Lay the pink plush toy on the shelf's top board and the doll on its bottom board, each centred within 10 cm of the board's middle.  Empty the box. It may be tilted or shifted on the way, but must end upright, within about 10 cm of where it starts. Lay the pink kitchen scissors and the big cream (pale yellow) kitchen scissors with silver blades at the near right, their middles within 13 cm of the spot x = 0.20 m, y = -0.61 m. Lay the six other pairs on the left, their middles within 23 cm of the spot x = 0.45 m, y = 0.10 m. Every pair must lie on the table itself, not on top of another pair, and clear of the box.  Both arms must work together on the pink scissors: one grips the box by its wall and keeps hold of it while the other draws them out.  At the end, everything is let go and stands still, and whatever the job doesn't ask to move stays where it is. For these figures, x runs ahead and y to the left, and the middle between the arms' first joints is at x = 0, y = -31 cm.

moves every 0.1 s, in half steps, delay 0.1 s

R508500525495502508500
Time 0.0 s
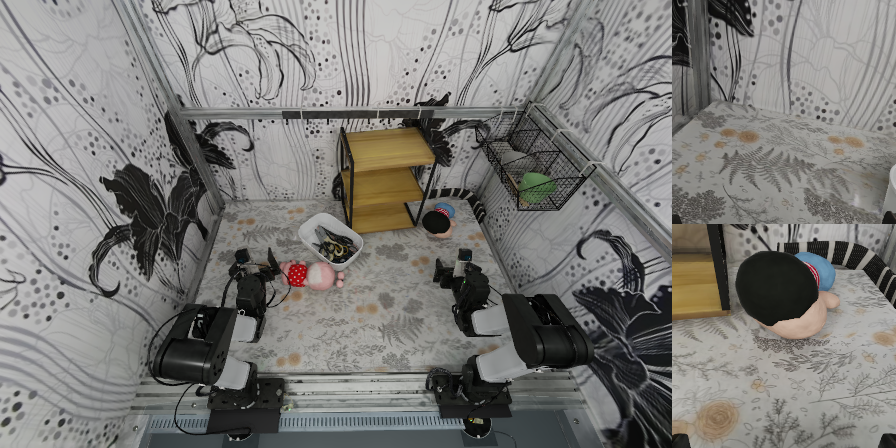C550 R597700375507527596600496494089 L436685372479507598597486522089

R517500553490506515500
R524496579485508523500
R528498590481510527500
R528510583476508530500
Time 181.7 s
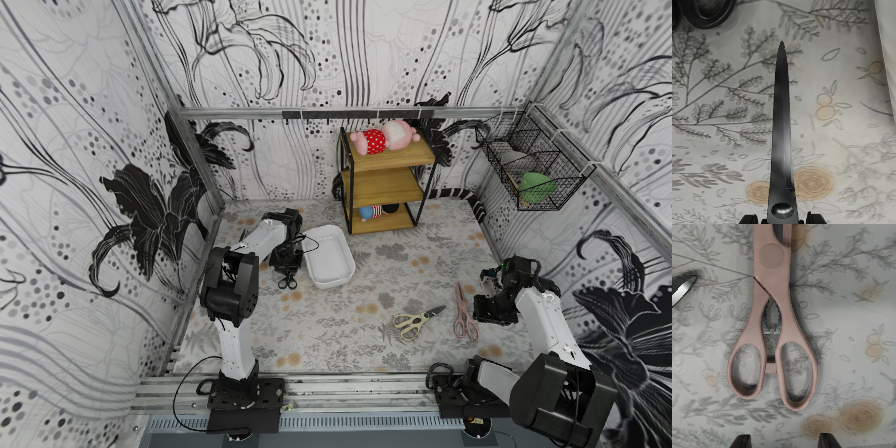C550 R607702326498599513599504488033 L461708364500600496600500496021

L428514480510490501490
L434512483510492501490
L451498492512496500490
L465498500514498501490
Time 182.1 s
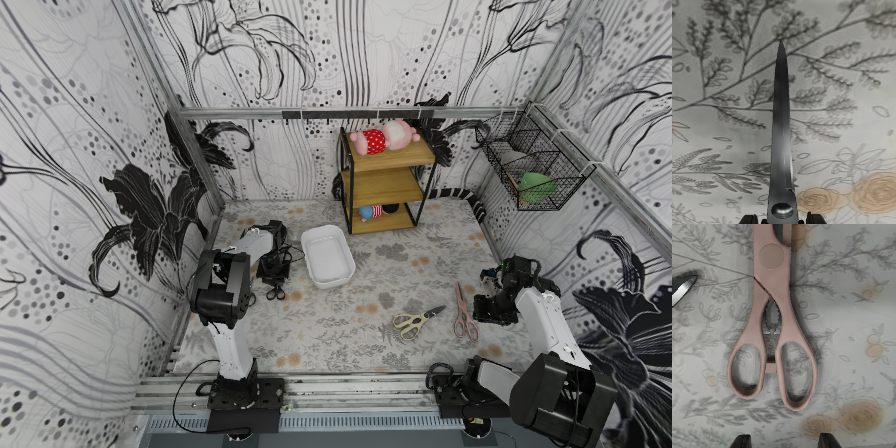C550 R607702326498599513599504488033 L450716359500600492600500502021

L477500504514498501490
L480504502513498502490
L481502504510498501490
L481500504510498501490
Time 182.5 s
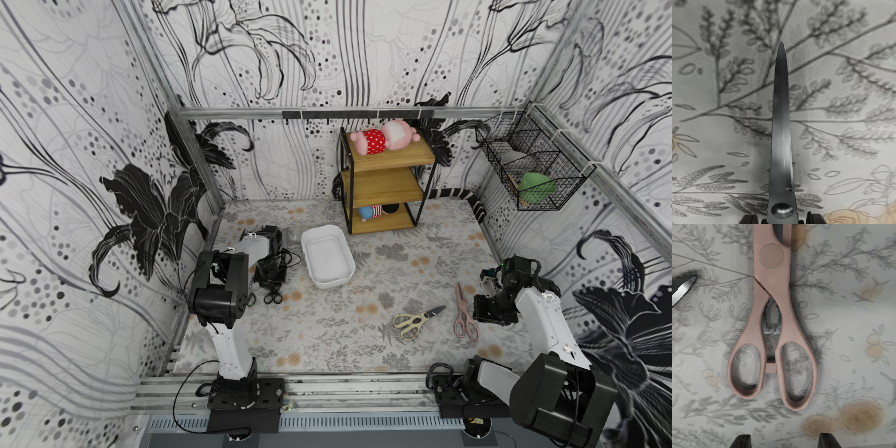C550 R607702326498599513599504488033 L448720358500600494600500502021

L483500503508498502490
L483502499505498501490
L482502497
L482504497
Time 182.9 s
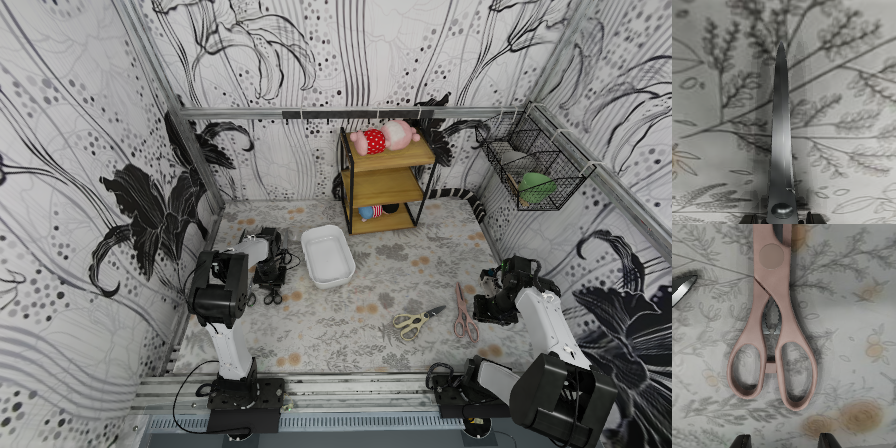C550 R607702326498599513599504488033 L447722359501600497600500502021

L483506494
L484502493
L485496495
L485492495
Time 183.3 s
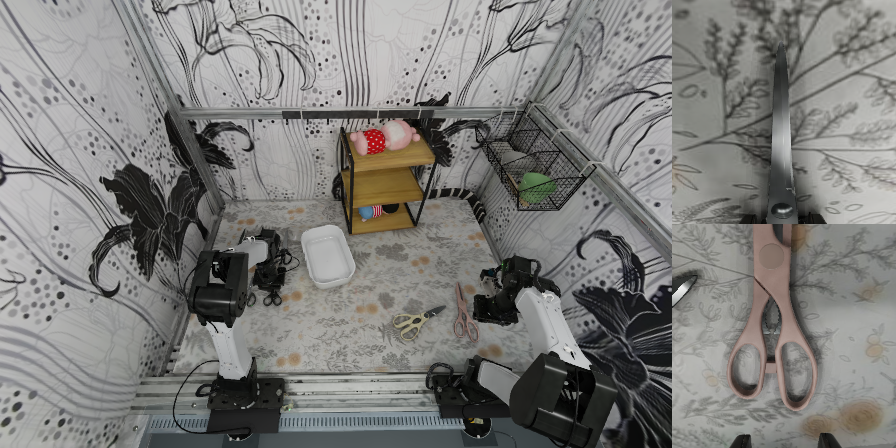C550 R607702326498599513599504488033 L447724359501600497600499502021

L487492494
L487492494
L486492492
L486492492
L486492492
L486492492501496502514
L486492492501496502512
L486492492501496502510
L483492491
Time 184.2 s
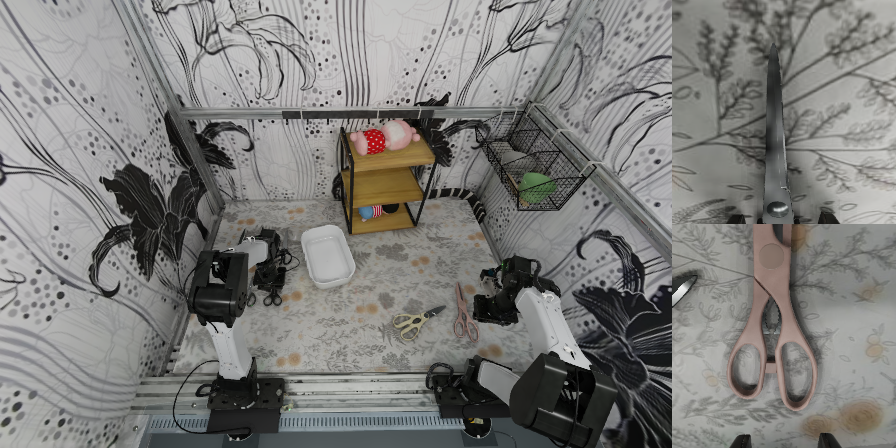C550 R607702326498599513599504488033 L447724359502600497600498502031

L483492491
L485492495
L491472496
L497450499
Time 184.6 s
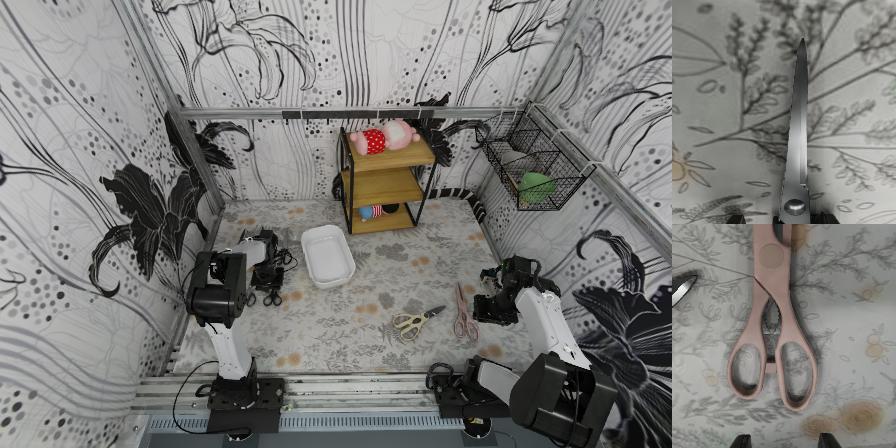C550 R607702326498599513599504488033 L445724358501600498600499504031

L500420496
L503396498
L506374494
L505366481
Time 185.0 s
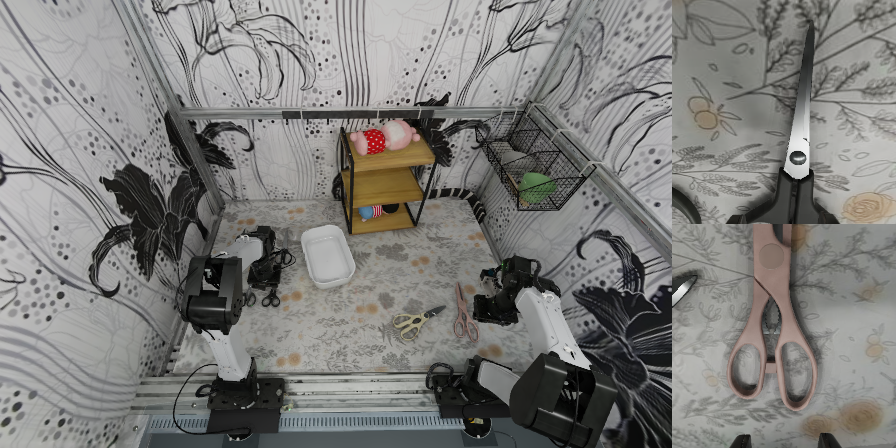C550 R607702326498599513599504488033 L444715357499600497600501505031

L506402478
L505442481
L506476487495502499500
L506486494
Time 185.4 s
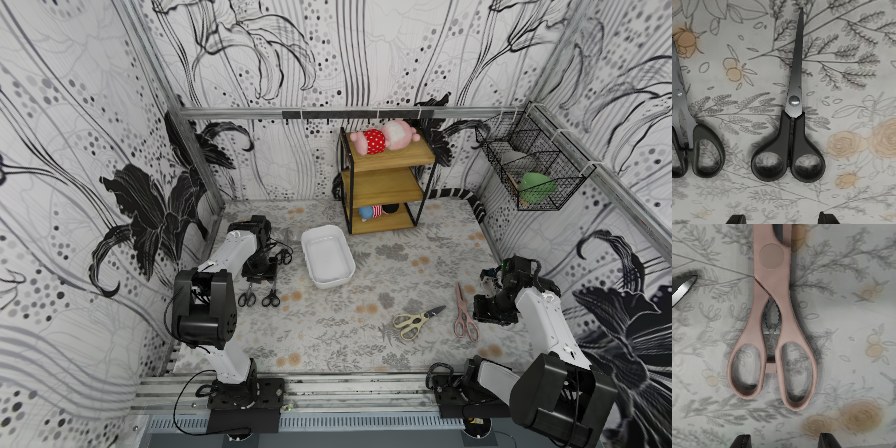C550 R607702326498599513599504488033 L444702355499600499600501505031

L507486503
L509486507
L508488509
L507492508
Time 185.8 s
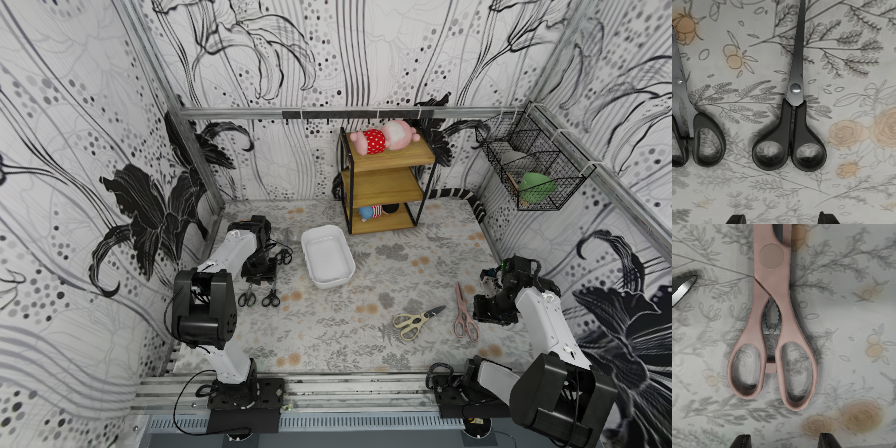C550 R607702326498599513599504488033 L444701354499600497600501505031

L507496503
L505498501
L504500500
hold
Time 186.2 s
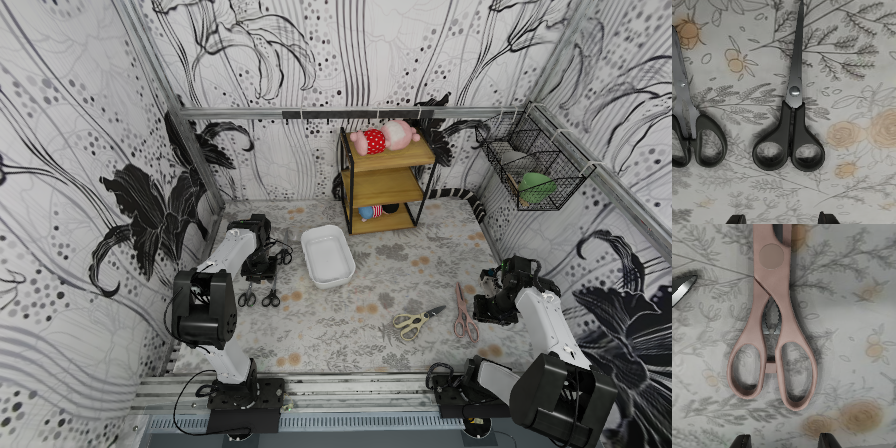C550 R607702326498599513599504488033 L444700355499600498600501504031

hold
hold
hold
hold
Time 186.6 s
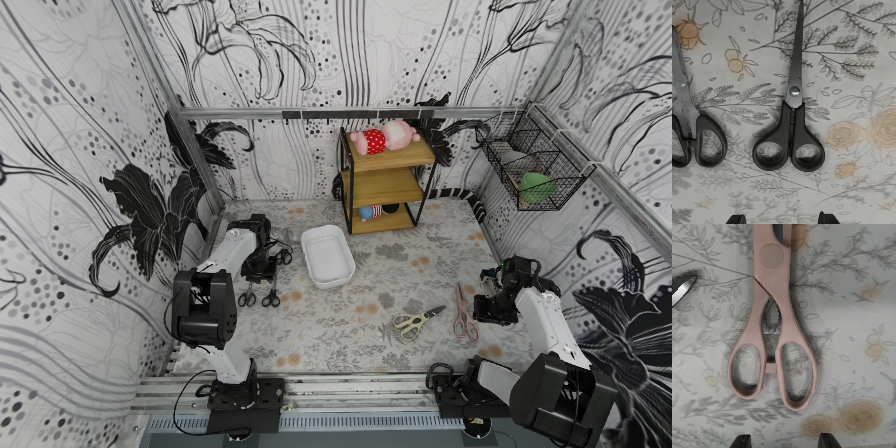C550 R607702326498599513599504488033 L444700355499600498600501504031

hold
hold
hold
hold
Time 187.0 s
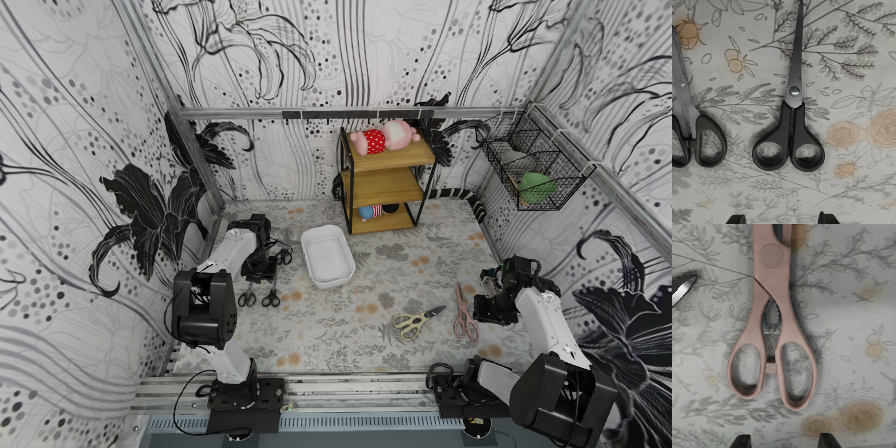C550 R607702326498599513599504488033 L444700355499600498600501504031

hold
hold
hold
hold
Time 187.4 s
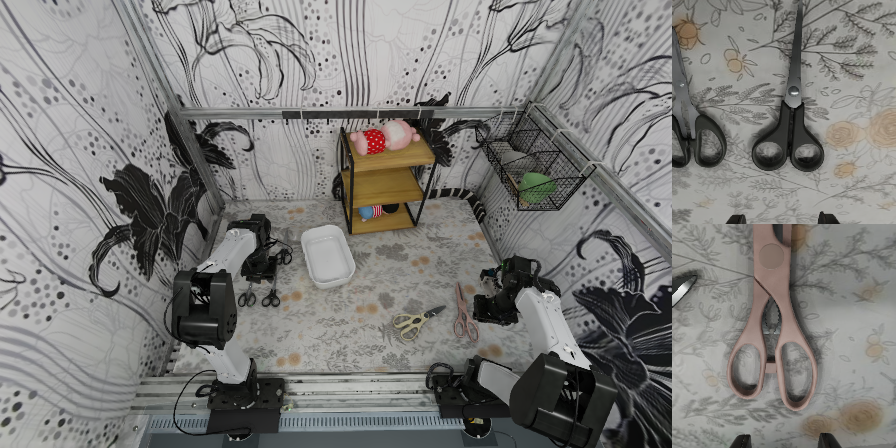C550 R607702326498599513599504488033 L444700355499600498600501504031

done
